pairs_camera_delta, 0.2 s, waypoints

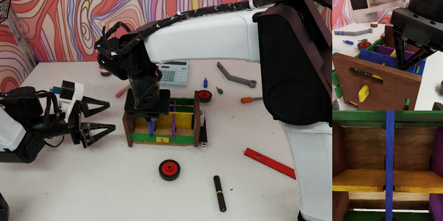R -39 22 580, 4 54 84, 100 4 -8, 5. L -153 15 566, 95 -17 25, 30 64 -71, 87. Camera 495, -3 -74 -68

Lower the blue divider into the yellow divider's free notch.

R: position x=+0 y=+6 z=+5 rotation rx=-0.3 ry=+0.3 rz=+0.0 grip=-5 | L: position x=+0 y=-1 z=-1 rotation rx=-0.2 ry=-0.4 rz=-0.3 grip=+1
